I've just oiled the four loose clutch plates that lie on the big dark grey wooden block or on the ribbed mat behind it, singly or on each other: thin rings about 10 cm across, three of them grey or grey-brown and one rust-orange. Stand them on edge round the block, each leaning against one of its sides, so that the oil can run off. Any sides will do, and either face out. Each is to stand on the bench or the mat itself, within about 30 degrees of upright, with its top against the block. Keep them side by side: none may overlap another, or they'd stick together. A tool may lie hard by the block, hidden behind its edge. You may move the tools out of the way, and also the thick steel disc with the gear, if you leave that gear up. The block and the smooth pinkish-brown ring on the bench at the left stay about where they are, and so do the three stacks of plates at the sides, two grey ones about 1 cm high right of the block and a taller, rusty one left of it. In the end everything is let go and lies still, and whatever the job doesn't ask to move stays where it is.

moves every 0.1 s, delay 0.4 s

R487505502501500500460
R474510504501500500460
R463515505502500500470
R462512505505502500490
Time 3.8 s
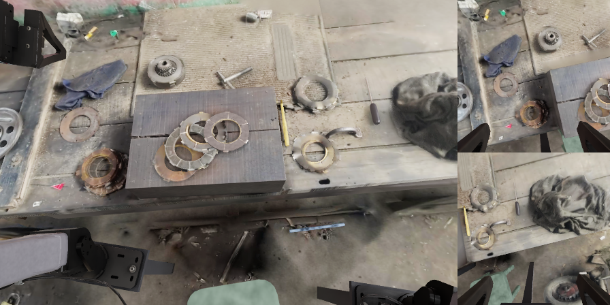C565 R600574301505588547599502485092 L424573324507586550599501484092

R468508505506505499495
R469508507507506499500
R469509508507507500500
R468511508507507500500
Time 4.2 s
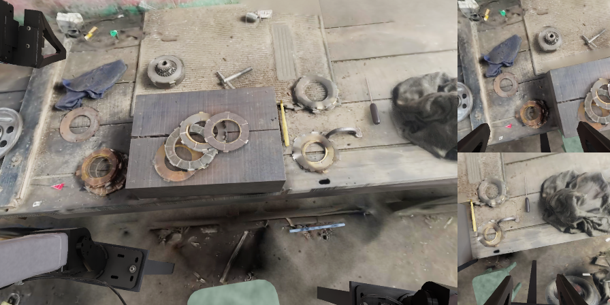C565 R588580302501589545600503492043 L424573324507586550599501484092

R480504507507507500500
R480503508508507500500
R477505508508507500500
R468510508508506500500
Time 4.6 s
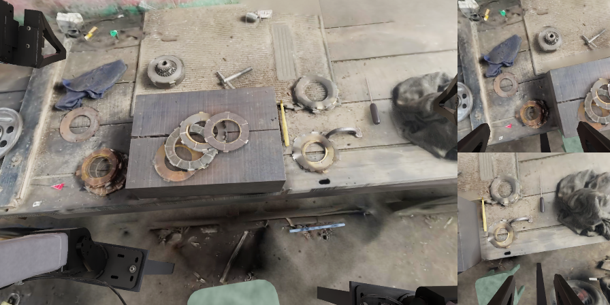C565 R575585304501588547600503493043 L424573324507586550599501484092

R477506507507505500500
R479506509507507501500
R476509510507507500500
R467515510506506500500
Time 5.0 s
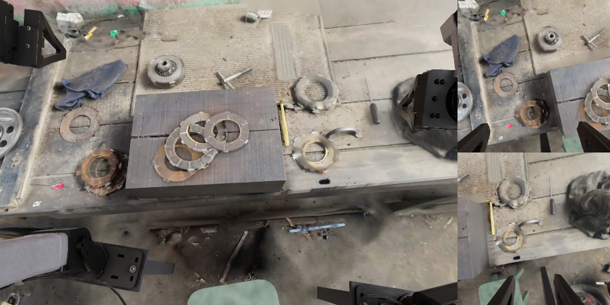C565 R565589305501586550600502494043 L424573324507586550599501484092

R476513509504505500500
R478512510505506500500
R475511510507506500500
R466515510507505499500
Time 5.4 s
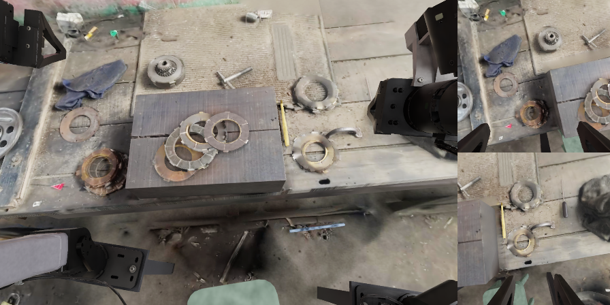C565 R557591307501584554600503493043 L424573324507586550599501484092

R475513508505505499500
R477512510506506499500
R475512509507506500500
R467515509507505499500
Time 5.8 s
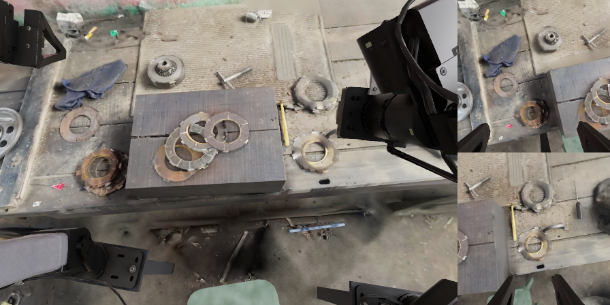C565 R546596308501583556600504493043 L424573324507586550599501484092

R475514507505505499500
R476513508506506500500
R474510510508506500500
R466512509509504500500
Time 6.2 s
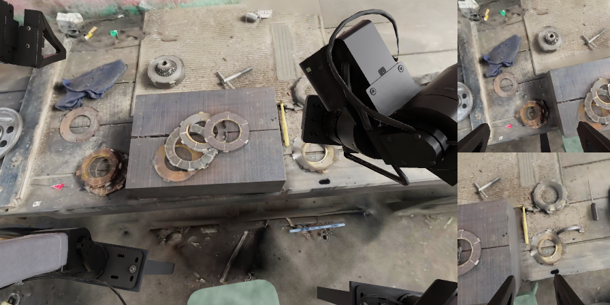C565 R534601310501580559600504494043 L424573324507586550599501484092

R473509508507504500500
R474505510508505501500
R474501512509505502500
R470501512509504502500
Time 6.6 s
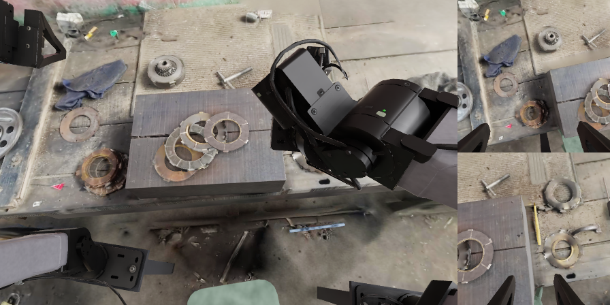C565 R524608311502579561600502493043 L424573324507586550599501484092

R472501510508504502500
R483496510507504502500
R486494509507504502500
R488494509507504501500
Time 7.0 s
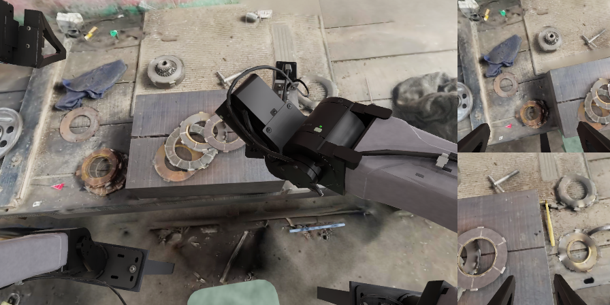C565 R516613312503577563600502493043 L424573324507586550599501484092

R486495508507503501500
R487497507506503500500
R489496507505503500500
R489495507505503500500
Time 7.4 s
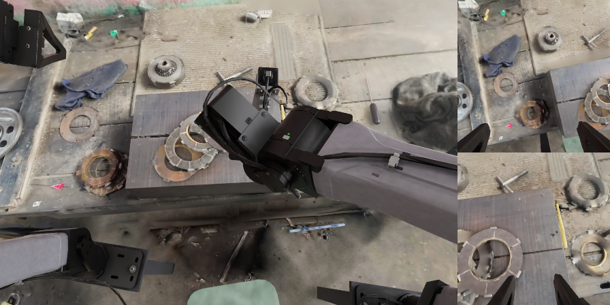C565 R511614313502575566600504492043 L424573324507586550599501484092

R490495507505503500500
R490496506505503500500
R493496506505503500500
R495495505505503500500
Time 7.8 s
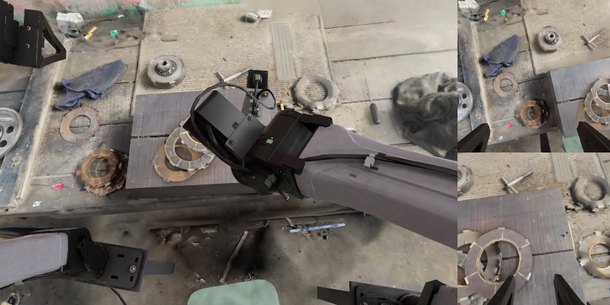C565 R508616313502574567600504492043 L424573324507586550599501484092

R498493505504503500500
R498493505504503500500
R499494505504503500500
R499494505504503500500
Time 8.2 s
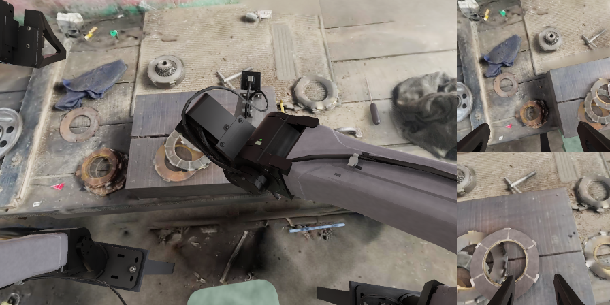C565 R505617314502574568600504492043 L424573324507586550599501484092

R499495504503502500500
R499496503
R500498501
hold
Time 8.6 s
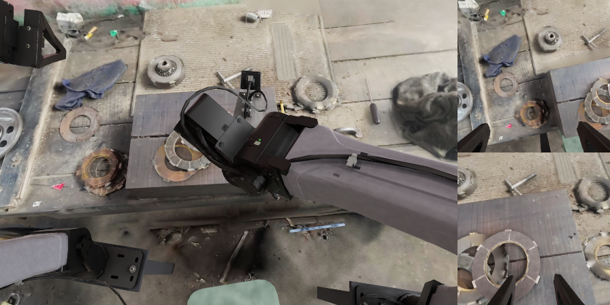C565 R505616314503572569599504491043 L424573324507586550599501484092

hold
hold
R500509504
R500515508
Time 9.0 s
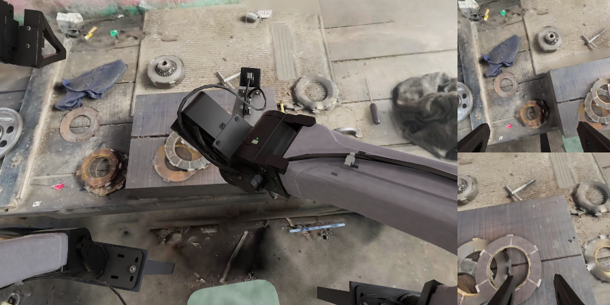C565 R505615315504571570599505490043 L424573324507586550599501484092

R501520510
R502520509
R506520507
R507521504498499497500
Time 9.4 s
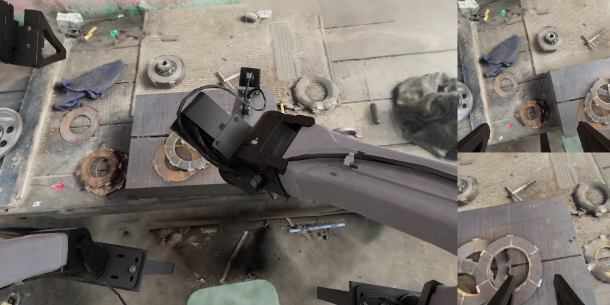C565 R504616316504571571599505490043 L424573324507586550599501484092

R507521501498498497500
R507520500498498497500
R507520499497498497500
R507520500497498497500
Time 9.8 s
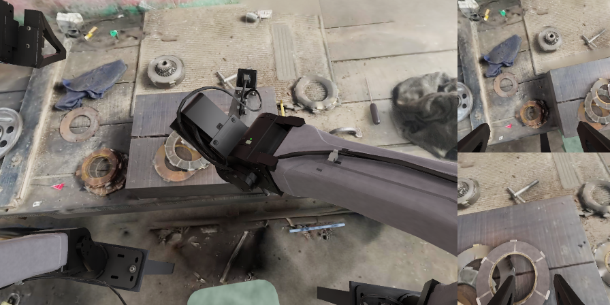C565 R503618318503570572599507489043 L424573324507586550599501484092

R507520500497498497500
R508518499497498497500
R508515499497499497500
R507513499497499497500
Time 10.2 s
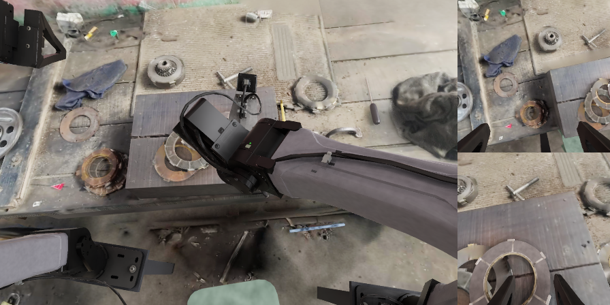C565 R503621318503569572599507489043 L424573324507586550599501484092

R508512499497499497500
R508512499497499497500
R507510498497498497500
R503507498498498498500
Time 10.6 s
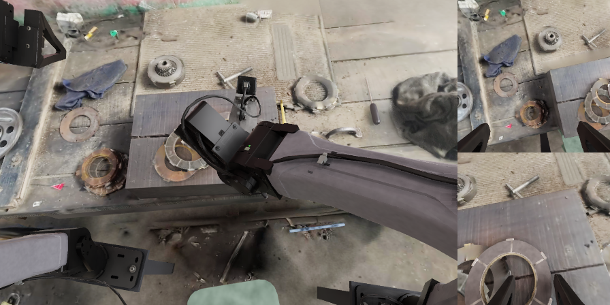C565 R503623319503569572599507489043 L424573324507586550599501484092

R500503498
R500503498
R500503498
R500503498
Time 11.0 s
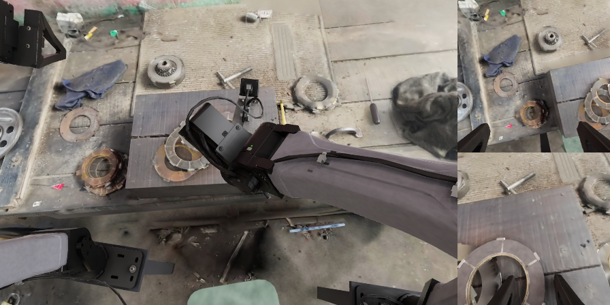C565 R505625319504570571599505489043 L424573324507586550599501484092

R500503498
R500502498
R501503498
R501503498
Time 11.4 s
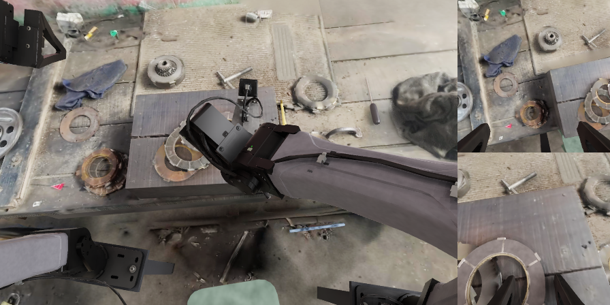C565 R505625319504570571599504490043 L424573324507586550599501484092

R500503498
R500502498
R501503498498500500494
R501502498498500500494
R500502498498500500488
R500502498499500500488
R500501498499500500488
R499501498499500500488
R499501498499500500488
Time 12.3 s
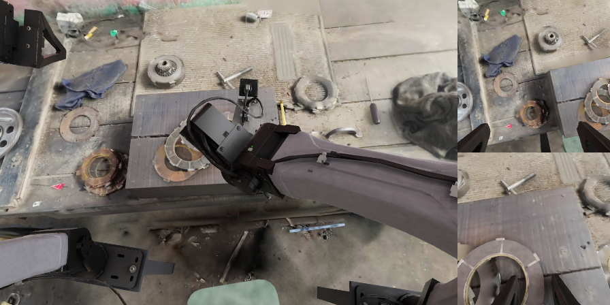C565 R505625319504570571599504490034 L424573324507586550599501484092

R499501498499500500488
R499501498499500500494
R499501498499500500494
R500490498499500500494
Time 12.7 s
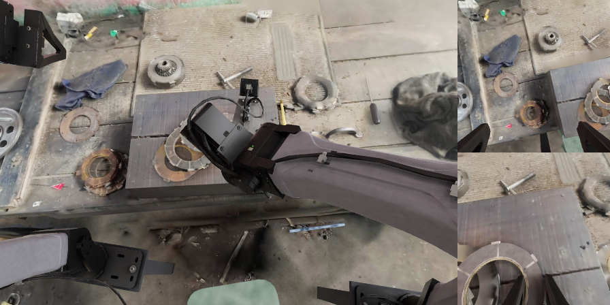C565 R505625319505570571599504490023 L424573324507586550599501484092

R500478499499500501504
R500469499
R500461500
R500462502503501501500
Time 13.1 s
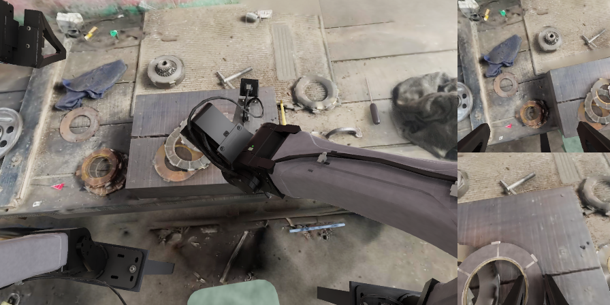C565 R505625319505570571599504490023 L424573324507586550599501484092

R501465505506501502500
R500467507507502503500
R499467509508502504500
R499467509509502504500
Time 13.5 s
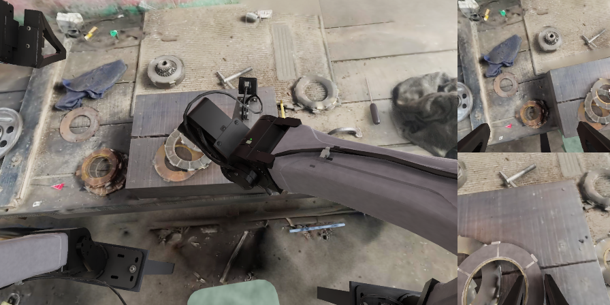C565 R505624317505576565600501491023 L424573324507586550599501484092

R498466510509502504500
R498468510509502504500
R499474509508502503500
R501486506506502501500
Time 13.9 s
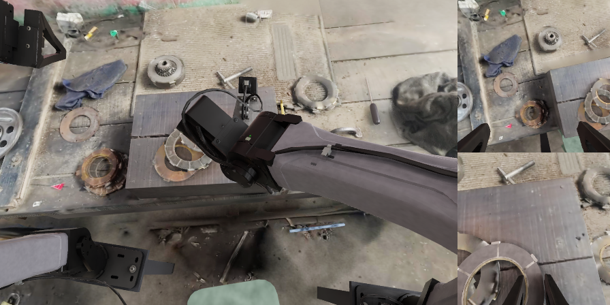C565 R505624316505576564600500492023 L424573324507586550599501484092

R502497503503501499500
R500501502
R499502502
R499503501
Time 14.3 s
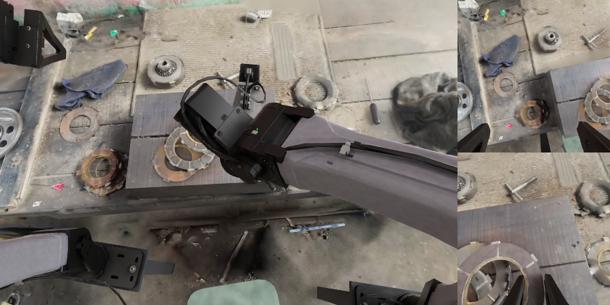C565 R505615318503572569599505490023 L424573324507586550599501484092

R498503501
R498503501
R498503500
R499504500
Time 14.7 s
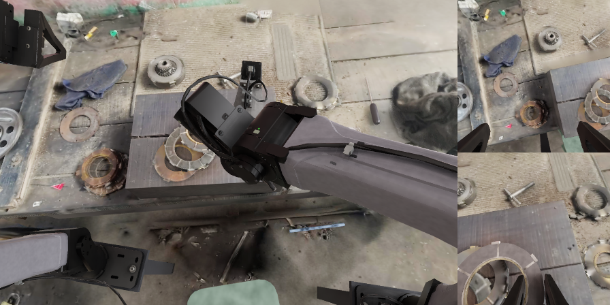C565 R506615318505571570599504489023 L424573324507586550599501484092

R499504500
R500504500
R500504499
R500504499
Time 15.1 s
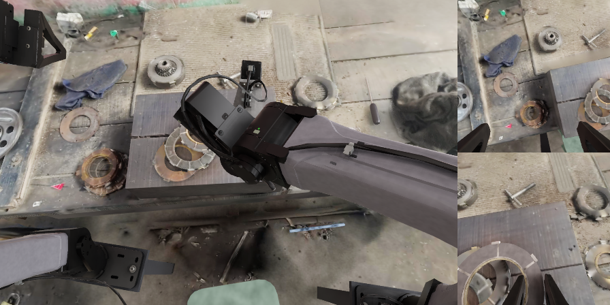C565 R505614319504571571599505489023 L424573324507586550599501484092

R507501496497502504500
R515497493495505508500
R523496488492508513500
R531492484490510518500
R536491480488512521500
R538494477487513522500
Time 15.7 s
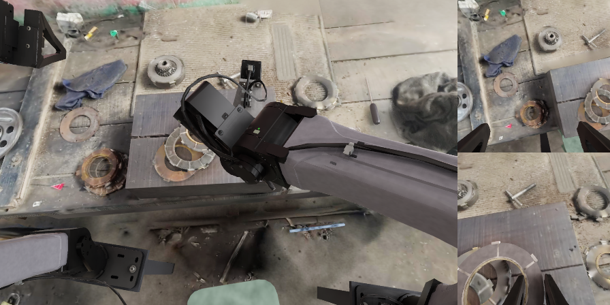C565 R505615318504571570599505489023 L424573324507586550599501484092

R536501474485513523500
R535507472483513523500
R533511471483512523500
R531512471483512523500
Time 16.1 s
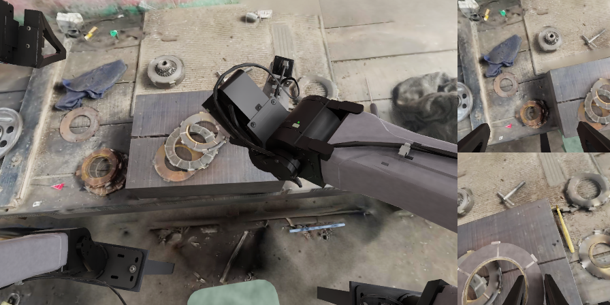C565 R514612316499575567596520479023 L424573324507586550599501484092

R530515470482512523500
R528516471482512524500
R528520471482512524500
R527522471483512524500
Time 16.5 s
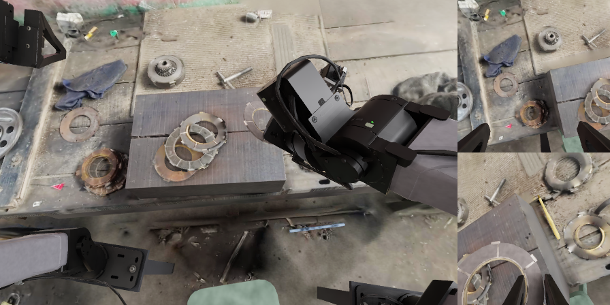C565 R526612311492580559586536464023 L424573324507586550599501484092

R522523472484512525500
R517522474485511525500
R506520478486511526500
R497519481486511527500
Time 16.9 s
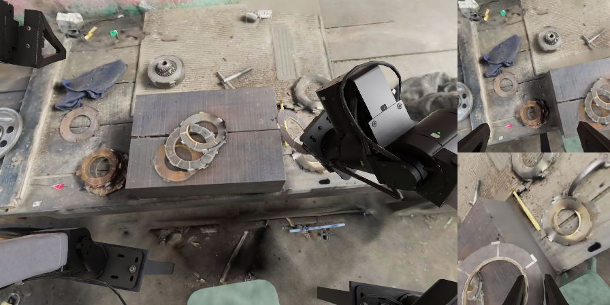C565 R538617305484585550571545446023 L424573324507586550599502484092

R482517484485511527500
R473515486485511527500
R463515489484510525500
R461519489482509523500
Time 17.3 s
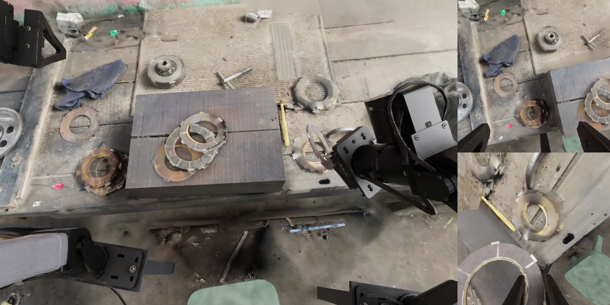C565 R547626298474588541550548428023 L424573324507586550599502484092

R465516489484507519500
R470514489487506516500
R475513489489505513500
R478515489490503511500
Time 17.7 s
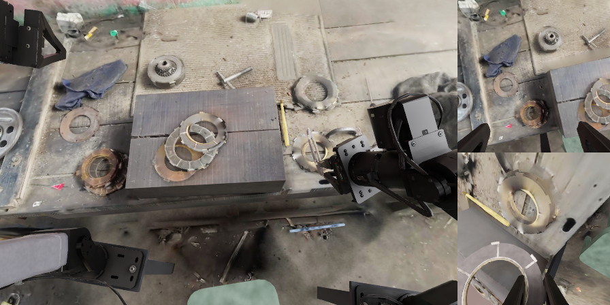C565 R541632297462586534532547418023 L424573324507586550599502484092

R482514488490502509500
R486512489492501508500
R489511489493501507500
R491512488494500506500
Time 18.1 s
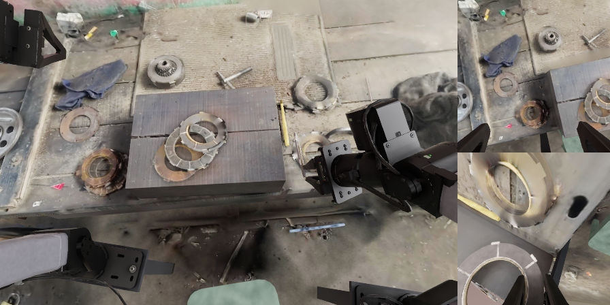C565 R534636296456584530523543413023 L424573324507586550599502484092

R492513487494499506500
R492513487494499505500
R492511488494499505500
R492508488494499505500
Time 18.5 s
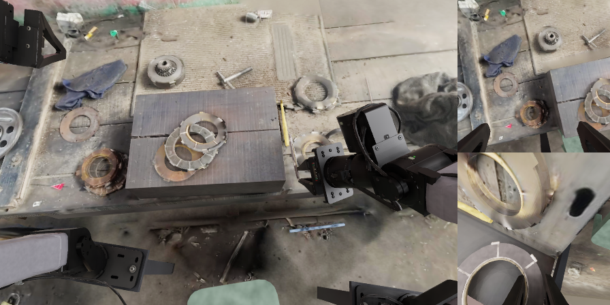C565 R533638297454584529520542411023 L424573324507586550599502484092

R493505488495499505500
R494505487495498505500
R494505487494498505500
R494505486494498504500
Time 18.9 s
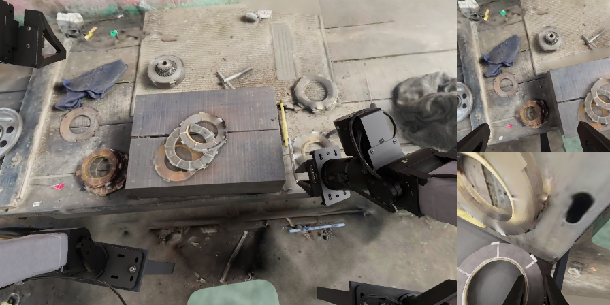C565 R532641297454584529519541411023 L424573324507586550599502484092

R495504489495499504500
R496503492496499503500
R498501495
hold
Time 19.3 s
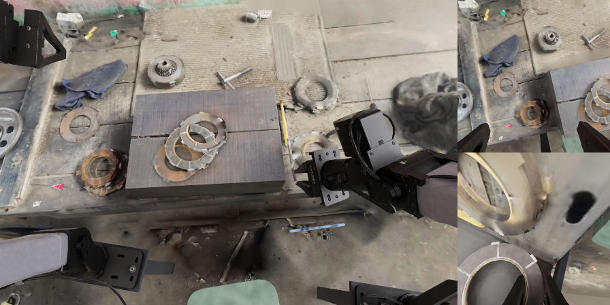C565 R531641296452583528519541411023 L424573324507586550599502484092

hold
hold
hold
R501500501500500499523
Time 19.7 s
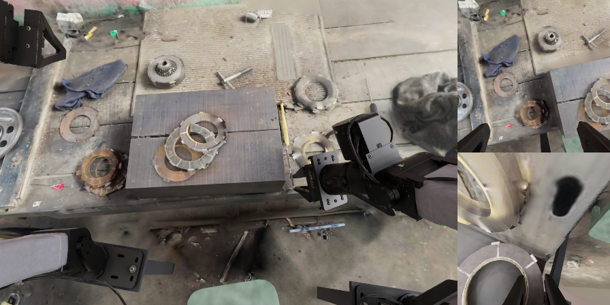C565 R530642293449583524519538410023 L424573324507586550599502484092

R501500501500500499523
R501500501500500499515
hold
hold
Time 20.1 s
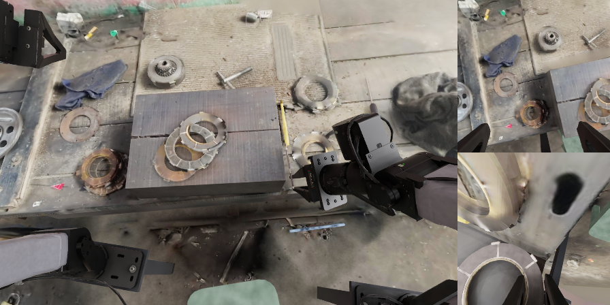C565 R530642293449583524519538409031 L424573324507586550599502484092

hold
R504498501 L506503500500498500460
R506496501 L511506500500496500460
R509493501 L518511500500494501464
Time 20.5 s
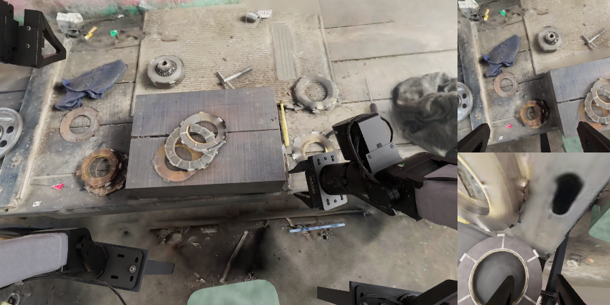C565 R530642293449583524519538409046 L424573324507586550599502484092

R511490502 L520510500502491501484
R511485503502500500500 L523510501504487501492
R509480504504499501500 L525510501506484501500
R505476505505499503500 L528513503507481502500
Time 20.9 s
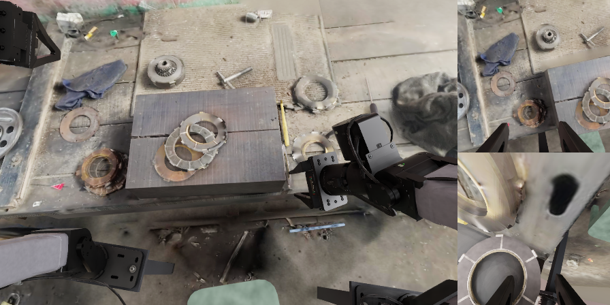C565 R531642293450583523519537409046 L428576324507588547599501483046

R504475505505499503500 L528514504507479502500
R502478504504499503500 L519509505507480501500
R501476505504500503500 L518510506508479501500
R501473505505501503500 L522515507507479501500
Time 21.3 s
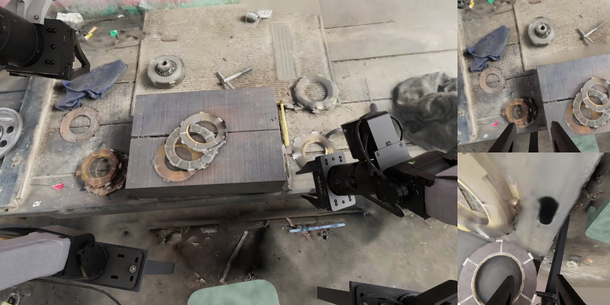C565 R535640293451584524517536408046 L439582322503589546599503489038

R501474505505501503500 L522517506505482502500
R502471507505502504500 L524519507505481502500
R503469508505504505500 L524519506507480502500
R503470508505504505500 L523517504507482502500
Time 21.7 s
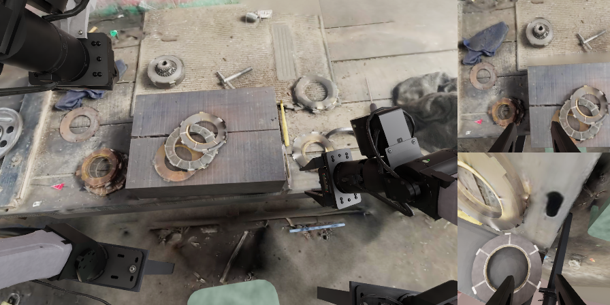C565 R535637293450583526516538409046 L449587321496587549600504503038

R505471510505505506500 L524519503507482503500
R509473512505506507500 L524519504507480503500
R510475513504506507500 L524518503507482503500
R511475514505506508500 L526517503508482502500
